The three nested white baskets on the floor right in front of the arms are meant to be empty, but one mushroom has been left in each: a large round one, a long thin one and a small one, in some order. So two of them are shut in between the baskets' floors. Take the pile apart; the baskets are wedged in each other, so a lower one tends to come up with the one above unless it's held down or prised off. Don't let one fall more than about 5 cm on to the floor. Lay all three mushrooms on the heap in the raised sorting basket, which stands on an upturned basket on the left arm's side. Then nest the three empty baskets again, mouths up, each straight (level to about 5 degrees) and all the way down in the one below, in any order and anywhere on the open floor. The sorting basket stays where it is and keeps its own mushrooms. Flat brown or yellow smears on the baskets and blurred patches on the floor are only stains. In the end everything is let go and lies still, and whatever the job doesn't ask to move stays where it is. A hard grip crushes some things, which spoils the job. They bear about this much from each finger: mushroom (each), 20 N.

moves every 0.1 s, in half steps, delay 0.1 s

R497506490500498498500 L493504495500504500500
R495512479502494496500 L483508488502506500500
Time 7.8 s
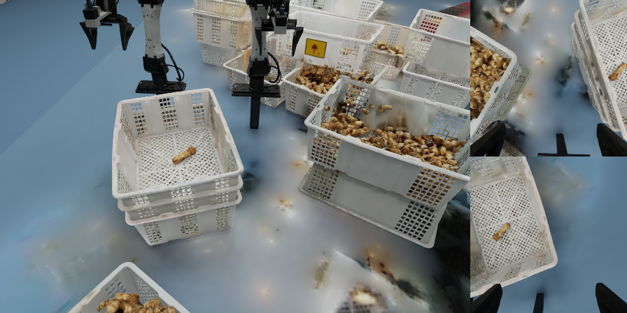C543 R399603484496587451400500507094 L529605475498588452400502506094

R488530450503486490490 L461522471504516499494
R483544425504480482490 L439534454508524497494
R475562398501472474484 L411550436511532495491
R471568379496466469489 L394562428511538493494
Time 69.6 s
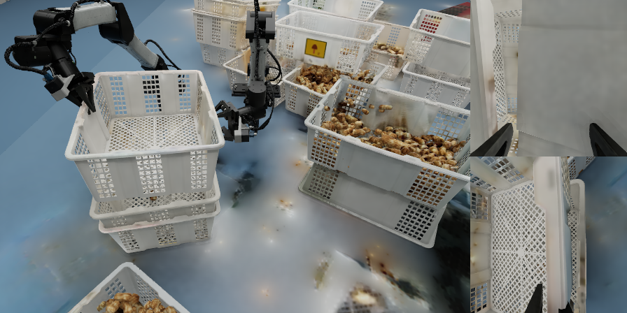C543 R398623429545577455411540479012 L476654449411506454495400498080

R483558508523506493490 L514516488506492499500
R481566504523506493490 L513514490504492499500
R478566501521506495490 L509508491502494500500
R478566497519506496490 L505502495
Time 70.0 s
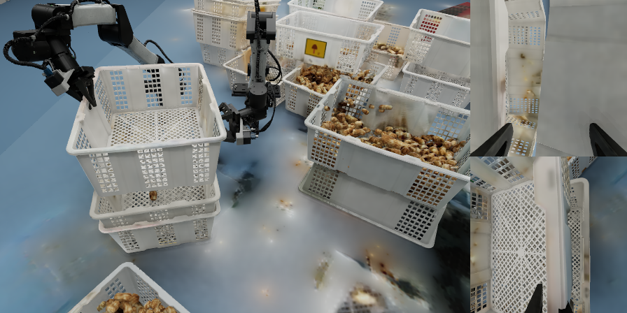C543 R398623431547577457412542480012 L477656448413507452494400495080

R476562495517506496490
R478554495514506498490 L500494498
R480540497510504499490 L500494498
R486522502506504501490 L500494498
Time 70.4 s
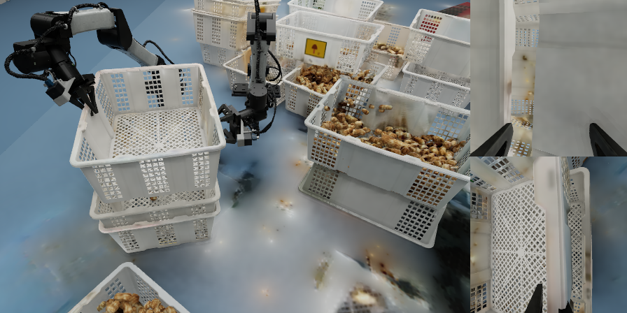C543 R398629430548579461412545483012 L478657448413508451494400494080

R487508504 L500494500
R487502504 L500494500
R490494501 L500496500
R494490499 L498496502
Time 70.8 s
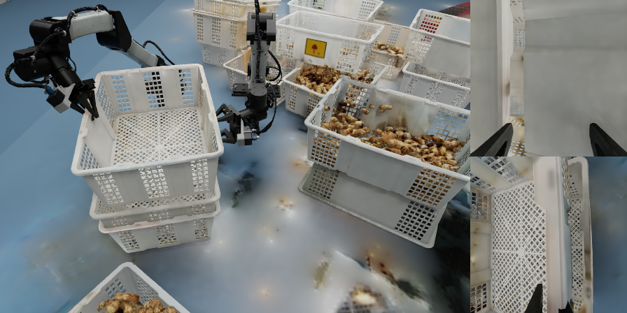C543 R397632430548580463413546486012 L478657448413507451494400496080

R498490500 L498498502
R500490500
R502490500
R502490502
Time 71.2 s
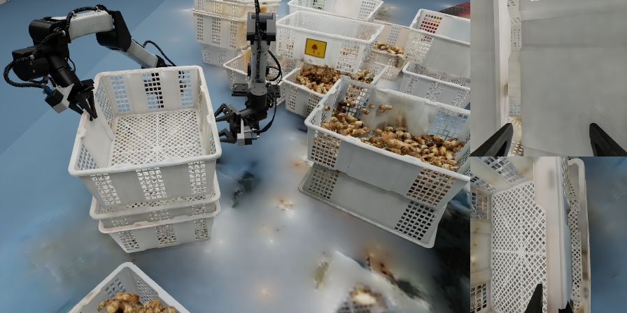C543 R396632430547580463412545486012 L478656448413507451494400496080

R502490502
R502490502
R502490502
R502490502
R501478504496498499490
R501466508494500499490
R496438514486500496490 L511500507500500500495
R493412519481500493490 L522498515500500500495
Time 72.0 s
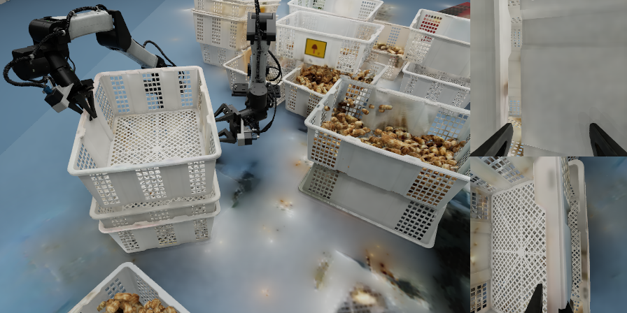C543 R396631430547580462412545486012 L478656448413507451495400496078

R483414522483504494490 L547496528500500498486
R477426521485504492490 L565494543502500498489
R473452521491506491490 L554486533511488491490
R469476522497508492490 L532474514518478484495
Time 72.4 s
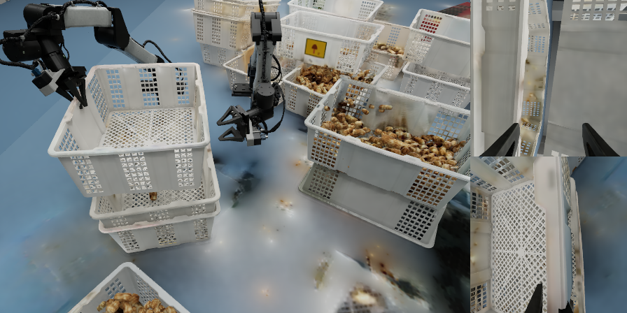C543 R390621432544577453411543487012 L488658450417509446495401491063

R445492533501514492490 L506474497528468471500
R421494546501522492490 L498494484537458462500
R383488564499534494490 L494520485549454452500
R354482570494542497490 L502534484552454442500
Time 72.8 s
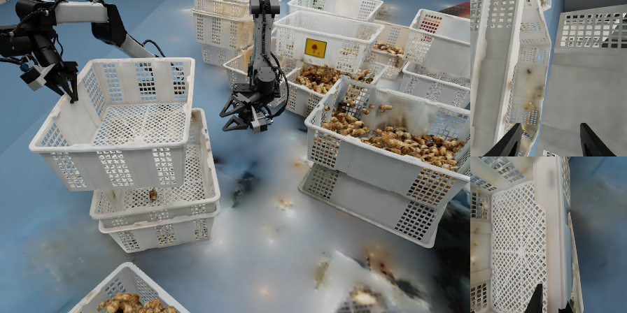C543 R378622441541578453412547500012 L486649448427524436485403480061

R338480572492546501490 L513532490549454434500
R334486571494548501490 L522530503548458427500
R344494581496548499490 L528526518544464421500
R355498590498548498490 L535518527541468417500
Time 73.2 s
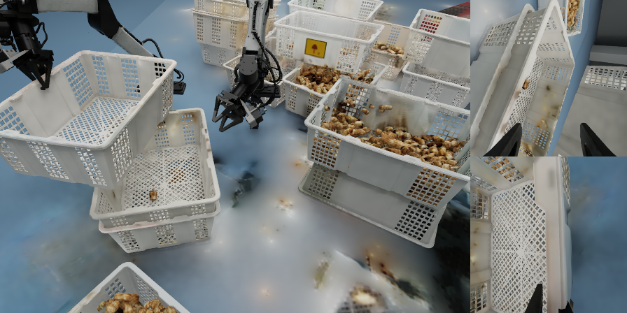C543 R350620456525577442415546524012 L484649443451554431465416458061

R368498604500548498490 L540506535536474412500
R374496617500548498490 L545498542532478409500
R384494630502548500490 L548492547528484407500
R390492637500548500490 L554494549528486405500
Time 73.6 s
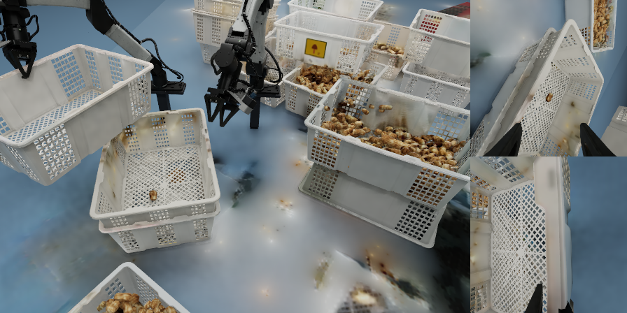C543 R328620476510578438426547548012 L483644444482573434443437446061

R395492644500548500490 L558498552527490401500
R397494644500548500490 L560492552527494399500
R408496650502548500490 L515492526521504414500
R418496653502548500490 L468490496515510429500
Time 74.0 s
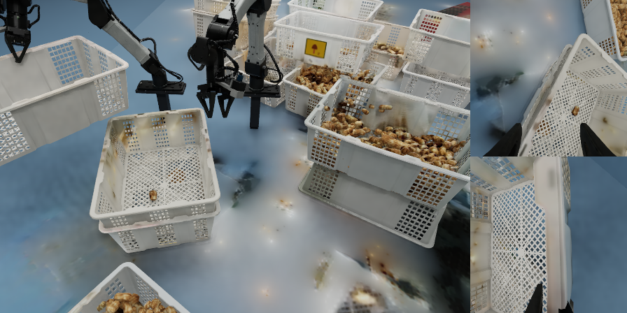C543 R311620502493578438443547567012 L484641446513579440426467441061

R435496659502548502490 L417504473513518449500
R449494665500550502490 L391518468511520463500
R464494671499550504490 L378530474510522471500
R471490676499550504490 L372538479507522477500
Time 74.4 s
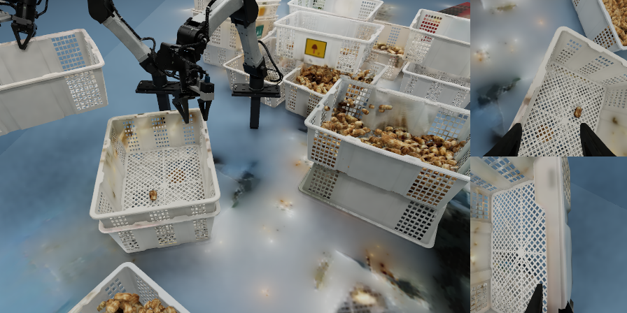C543 R303621531477579444465548581012 L462643437516577439417478449061

R473490676501548506490 L368550493507524479495
R471494676501548506490 L367560503507524479495
R474532654501542506490 L377576516507522479500
R475564632501536504490 L386588524507522479500
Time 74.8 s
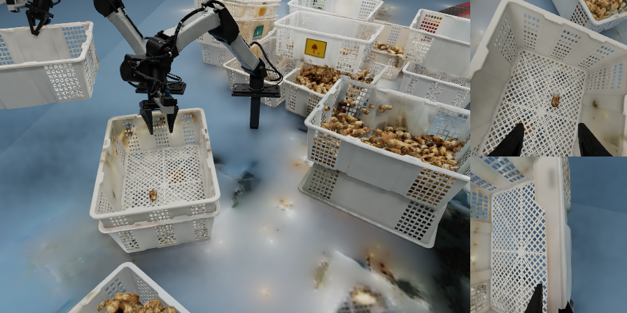C543 R301620561462579452489547587012 L435651434509577436411478461056

R478604578501520504490 L437608520507514479500
R475618539503510506490 L479618509507508479500
R470620510504500513490 L512622498505504480500
R467610502506498517490 L520628488502502484500
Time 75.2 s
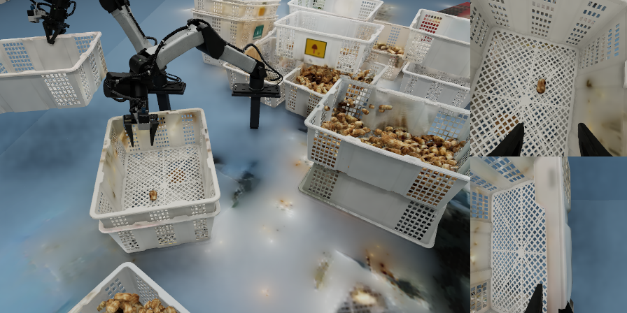C543 R304642571463581455502549587012 L423667437507578438407482467056

R461602503507498521490 L522632485500502486500
R459600505509498523490 L523632481500500488500
R459602505507496523490 L523604481499500490500
R461610503508496519490 L520578484499500490500
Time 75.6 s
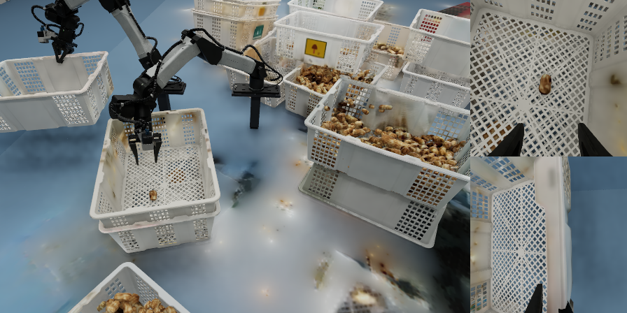C543 R304661571461581457501548588012 L424686435508579439407484467056

R463622503506496517490 L519544490499500490500
R466640502504496513490 L519526496499502490500
R470636500503496506490 L522518501502502488500
R476620497501496504490 L524520503502502486500
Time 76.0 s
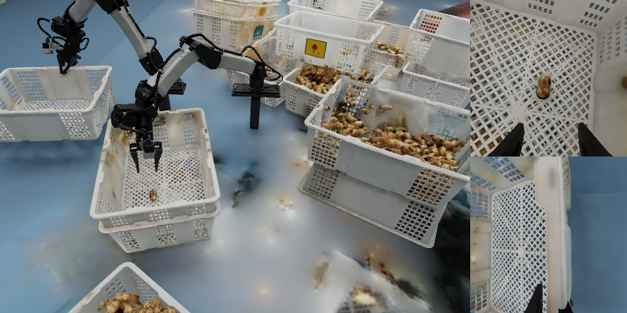C543 R303676571457580458499546589012 L423689433507577437407481467056

R478588497503496506490 L528520506504500484500
R478568495505496509490 L528522506504500484500
R478560495503496506490 L528520506504500484500
R483564494503496504490 L527520508504500486500
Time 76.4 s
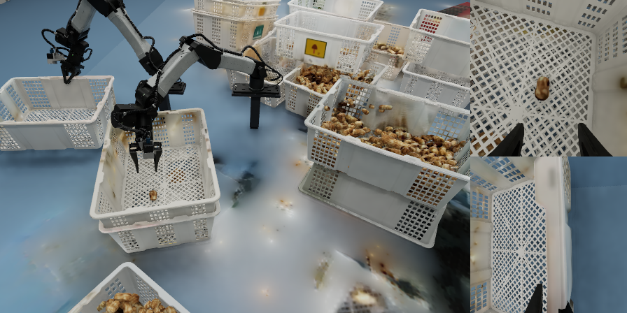C543 R302683572455579459498545589012 L423689433507577437407482468056

R489560493 L523518507505500489500
R493554489 L513512506503500492500
R495546489 L504502502
R493542489 L498496500
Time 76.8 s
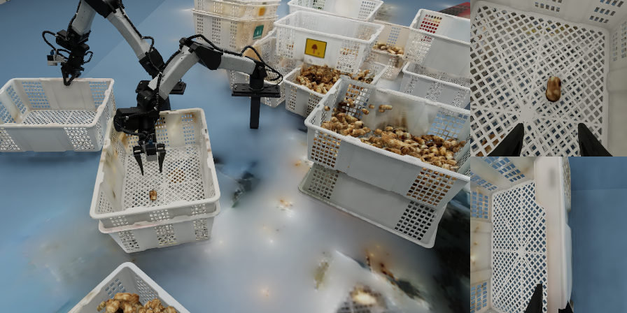C543 R301686572454579460498544590012 L426692434512578438406488468056

R495542489 L496494499
R495542489 L496496501
R497538490 L496496499
R499526494 L496496499
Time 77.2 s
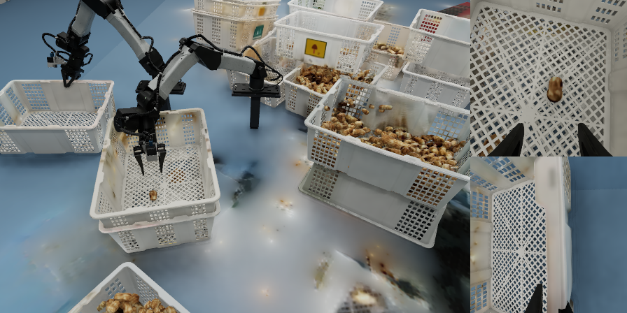C543 R301690571455579459497544590012 L427692434512578438406489468056

R498508498 L496496499
R496496503 L496496499
R496494503 L496496499
R498496502 L496496499
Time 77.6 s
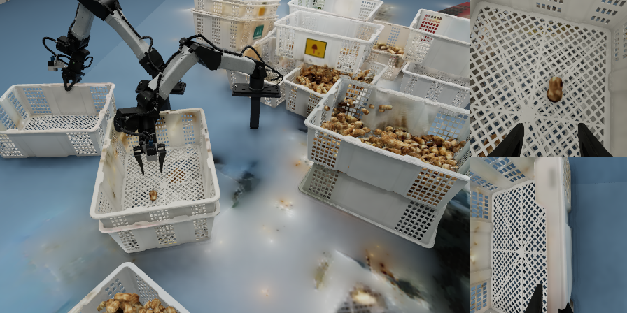C543 R301692571456580459497544590012 L427692434512578438406489468056

R498496502 L496496499
R498496502 L496496499
R498496502 L496496499
R498496502 L496496499
R498496502 L498496500
R498496502 L498496500
R498496502 L498496498
R498496502500500500518 L497504492500502502500
R498496502500500500518 L498514486498504500500
R499496504502500500535 L496532471496510499500
R501502510506502499521 L495550459494516499500
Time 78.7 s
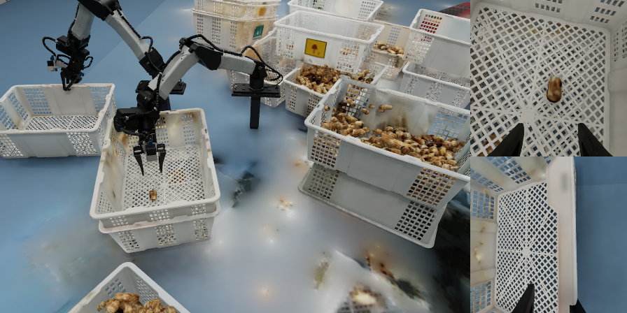C543 R300691569455577455495548588038 L426692433511577437406488469056

R508494519508502497512 L498566449494518497500
R515486528511504495500 L501572448494520497500
R529462538511504495500 L496558453496518499495
R544442546511502495500 L485540458496516503495
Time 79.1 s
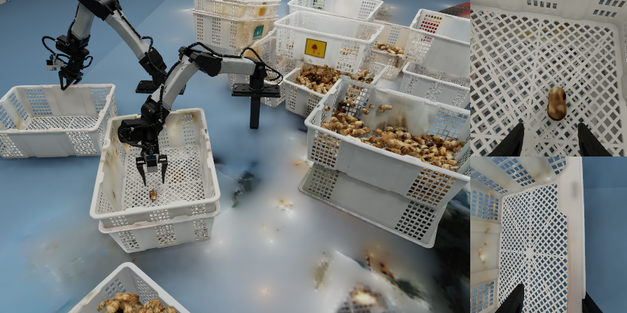C543 R300688569454576455494548587050 L429703427511576435403493476054

R559432556509502493506 L477522463495512507495
R570432553507502491506 L474514464495508509500
R572438521506492485507 L480514471497506510495
R568440489506482483500 L485516476501506508500
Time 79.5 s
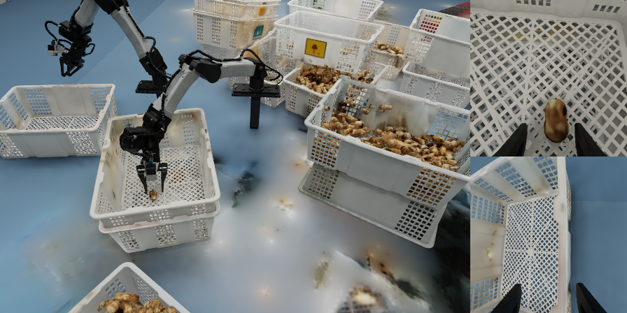C543 R304673578449575458493546589056 L427706423508574433403492479048

R542458423506464483500 L490516483501504506495
R519474371508452485500 L490514487501504506495
R510490328508442487500 L491512493503504506495
R514498312510438485500 L491512493503504506495
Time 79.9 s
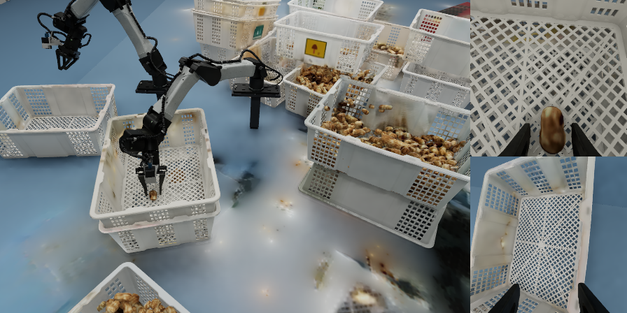C543 R303664562458576450474543586058 L427706422508574433403492479041

R527504324510442487500 L491512493503504506495
R535508337512446487500 L491512493503504506495
R548516343514448486500 L495510495501504504495
R556520344514448484500 L496506498502502502495
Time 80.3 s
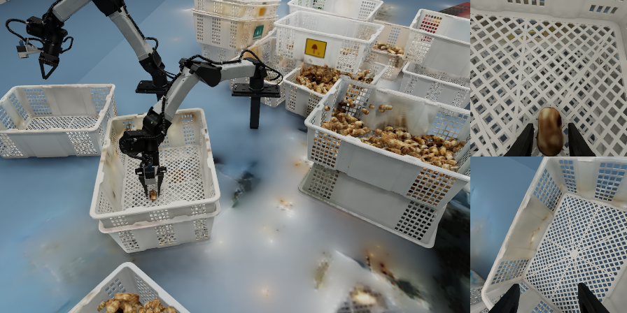C543 R303657530474576440446541574058 L427708421506574434402490480034

R568524347516446484500 L496502498500502502495
R575530352518448486500 L496502498500500502495
R591536360520448484500 L498502500500500500495
R598538365520448486500 L498502500500500500495
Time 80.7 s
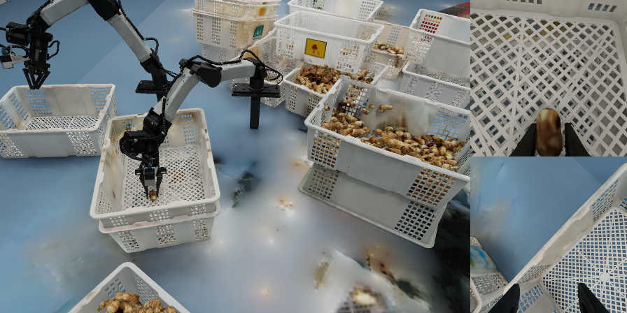C543 R311652500491576435425538554058 L426708421505575434402489481028

R605536374522448489500 L500502502500500500495
R610536381521448491500 L500502502500500500495
R619534390523450491500 L500492502500500500495
R626536397525450493500 L500482502500500500495
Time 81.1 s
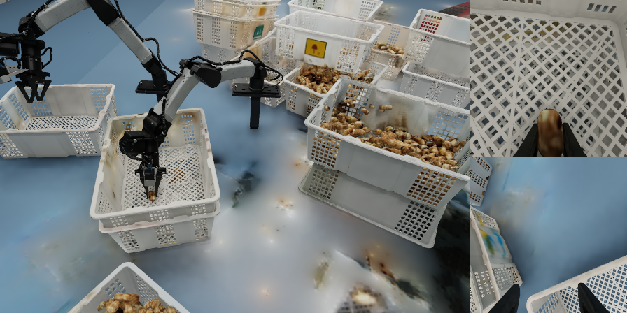C543 R327649474509576435411536530058 L426708421505574433402489481024

R635536406525450493500 L501460504500500500508
R640538415525450495500 L503438506
R642540428527450497496 L508400519
R643540438526450499500 L510362532
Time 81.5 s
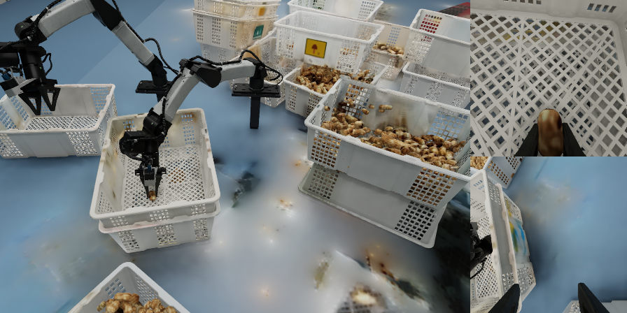C543 R349645453526576441406534503058 L427708422505575434402491481024

R627542456526458501500 L508322535
R609544470526464501500 L500296532493498505500
R572550491528476502500 L503296537493498505500
R542552503528484504500 L510314550
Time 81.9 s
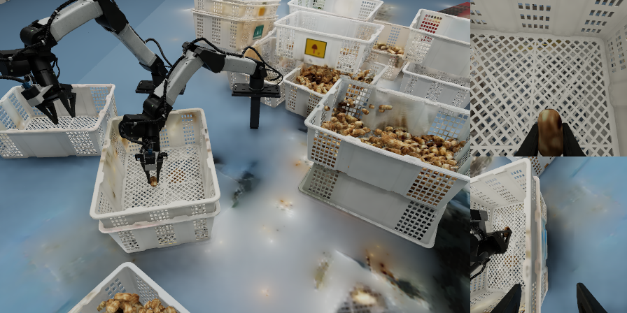C543 R370642441537576447407532481055 L429685424504575433402489481024

R518558518528492502500 L514344560
R503560527528496502500 L518362561
R498560528526498503500 L519390553
R497558526526500503500 L521410543
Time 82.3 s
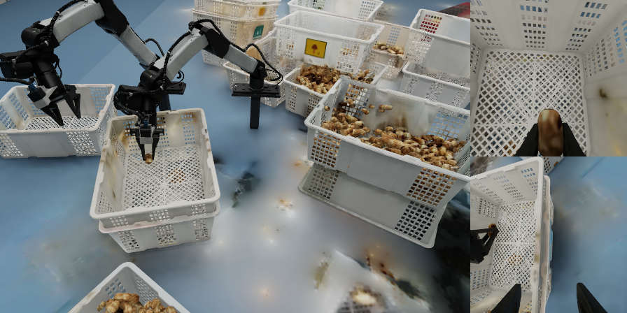C543 R372642441539577449408533479055 L429668429503575434402489483024

R497558526526500503500 L518430533
R497558526526500503500 L515438526
R497554524522500503500 L510438519496494501500
R498538518518500502500 L508436517494496503500
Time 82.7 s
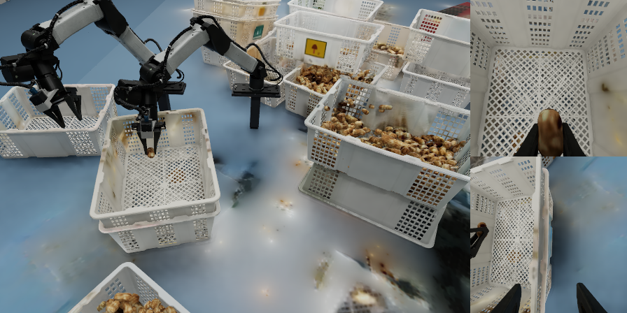C543 R372647442539580454408534481055 L430667431505577436402492482024

R500520512510500503500 L506434515492496503500
R501512508506500501500 L504434515491496505500
R501506504 L504438513492496503500
R502504502 L505456509494496501500
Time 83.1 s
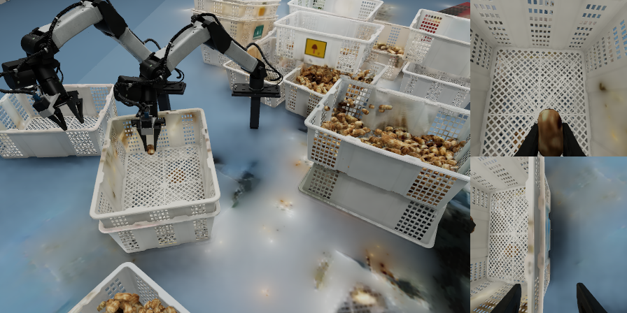C543 R371649444538583458407533482055 L430662433504576435402490482024

R502504502 L507480505
L508502501
L506510501
L504510499
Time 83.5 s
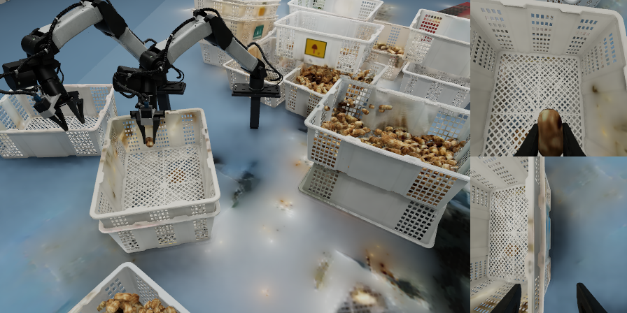C543 R372650444538583459408534482055 L431658433505574433403489481024

L502508498
L500508498
L500506498
L500506498
L500506498
L500506498
L500506498
L500506498
L500506498
L500506500
L500506500
L498506500
L511502495
L523498491502502498500
L557486479506502497500
L585464465508504497500
